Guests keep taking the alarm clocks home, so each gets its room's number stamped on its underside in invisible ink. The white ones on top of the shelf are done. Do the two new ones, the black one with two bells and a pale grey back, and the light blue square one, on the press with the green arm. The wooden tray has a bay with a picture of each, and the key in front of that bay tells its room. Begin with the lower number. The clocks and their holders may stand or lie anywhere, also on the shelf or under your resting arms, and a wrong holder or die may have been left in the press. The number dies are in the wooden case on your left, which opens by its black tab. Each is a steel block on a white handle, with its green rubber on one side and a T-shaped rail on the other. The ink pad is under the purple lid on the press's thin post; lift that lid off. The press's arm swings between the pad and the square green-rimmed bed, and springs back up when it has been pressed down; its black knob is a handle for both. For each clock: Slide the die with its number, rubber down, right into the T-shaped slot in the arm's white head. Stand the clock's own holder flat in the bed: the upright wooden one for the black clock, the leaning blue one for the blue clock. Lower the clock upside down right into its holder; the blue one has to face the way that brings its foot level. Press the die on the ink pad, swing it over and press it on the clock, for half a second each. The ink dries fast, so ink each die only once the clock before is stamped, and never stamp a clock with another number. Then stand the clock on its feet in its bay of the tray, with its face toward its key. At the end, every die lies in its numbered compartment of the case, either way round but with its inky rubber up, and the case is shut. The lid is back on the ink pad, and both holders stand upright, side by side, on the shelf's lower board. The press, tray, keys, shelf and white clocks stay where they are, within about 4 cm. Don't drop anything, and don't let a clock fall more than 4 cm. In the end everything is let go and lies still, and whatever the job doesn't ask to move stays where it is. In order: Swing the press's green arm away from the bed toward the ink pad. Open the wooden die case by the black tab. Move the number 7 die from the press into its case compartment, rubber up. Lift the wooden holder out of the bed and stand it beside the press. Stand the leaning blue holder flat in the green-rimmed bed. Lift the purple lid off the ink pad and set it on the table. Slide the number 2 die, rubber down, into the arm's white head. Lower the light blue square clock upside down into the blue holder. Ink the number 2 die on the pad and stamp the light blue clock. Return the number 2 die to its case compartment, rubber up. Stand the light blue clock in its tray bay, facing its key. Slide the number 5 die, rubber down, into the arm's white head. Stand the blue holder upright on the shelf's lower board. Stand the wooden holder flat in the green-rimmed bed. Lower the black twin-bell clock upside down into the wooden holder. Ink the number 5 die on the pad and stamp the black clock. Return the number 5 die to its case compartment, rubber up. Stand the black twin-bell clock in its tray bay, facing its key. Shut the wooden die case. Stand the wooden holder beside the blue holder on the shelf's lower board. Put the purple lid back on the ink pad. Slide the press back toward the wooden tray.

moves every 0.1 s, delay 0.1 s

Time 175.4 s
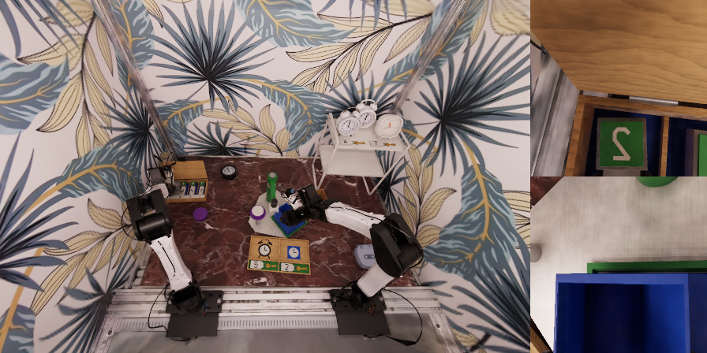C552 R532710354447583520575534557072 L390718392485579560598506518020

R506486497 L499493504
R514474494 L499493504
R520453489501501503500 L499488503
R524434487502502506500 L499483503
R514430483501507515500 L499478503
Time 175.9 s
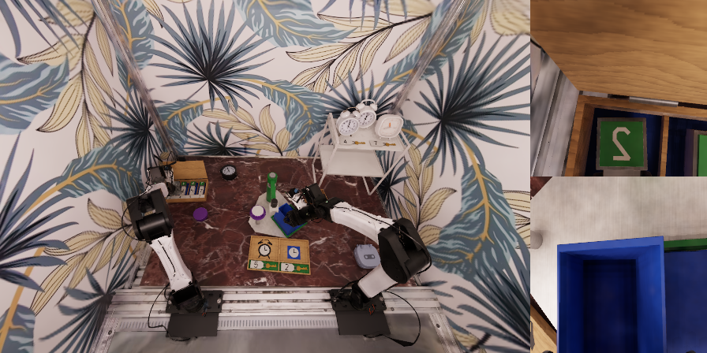C552 R539698351447581523576535555072 L390717392485580558598505518020

R503436478498512524500 L499473504503500501490
R493448473494516530500 L499467504504500501490
R488458472491519534500 L498460504505500502490
R484458478492521537494 L512449501507500500490
R482453483494522539494 L526438498509500499490
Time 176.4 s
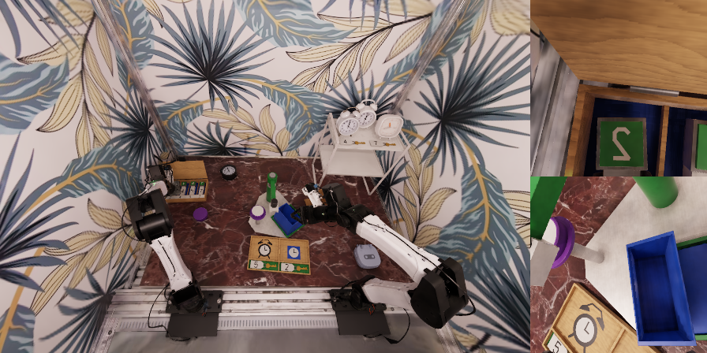C552 R540682343431565533572558538071 L391716390486583554598505518020

R480447484495521540491 L548430494510500495490
R481444486496522540495 L564432489511500492490
R484443489497524540494 L572441484510499487490
R487444490496526540500 L573449480509498483490
R491444493496527540500 L571452478509498479490
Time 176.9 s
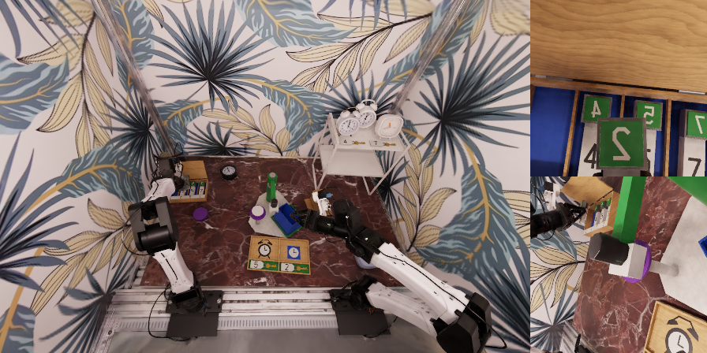C552 R532665331418531549544588517060 L417697385496581559598492518020

R494443495496529541500 L571451477510498477490
R497444497496530541500 L572449476511498475490
R500446498495531541500 L574448476512498473490
R499456514496527533500 L574447475512498471490
R497466528498522525500 L573448474512498470490
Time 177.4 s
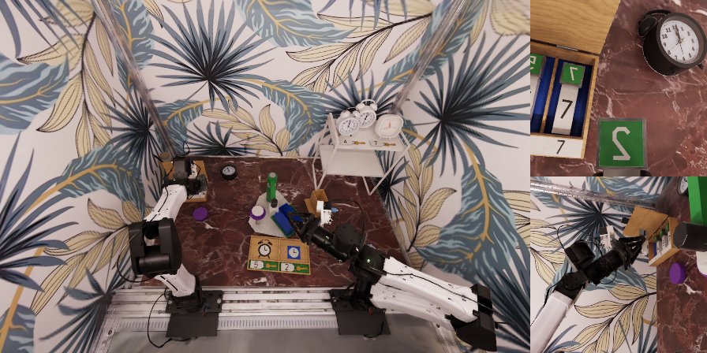C552 R526650324424505565512599505060 L442685376514576564593467519020

R501476529499517517500 L572447473512498468490
R502476518501510513500 L572447473513498466490
R507471507503506512500 L571444474514497464490
R507469504504504512500 L570441475515497463490
R506473503504504510500 L569438475516497461490
